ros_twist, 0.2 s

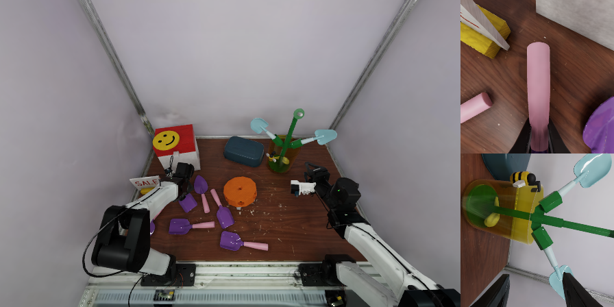R 353 -266 209, 95 20 -22, 19 19 97, 54. L 332 317 55, 37 30 -88, 63 -77 0, 18. Camera -49 63 800, 64 1 -77, 0 -100 -1

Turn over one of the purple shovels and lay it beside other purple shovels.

right_twist: {linear: {x: 0.000, y: 0.002, z: 0.001}, angular: {x: 0.00, y: 0.00, z: 0.00}}
right_gripper: {position: 0.054}
left_twist: {linear: {x: 0.002, y: 0.000, z: -0.007}, angular: {x: 0.00, y: 0.00, z: 0.00}}
left_gripper: {position: 0.000}
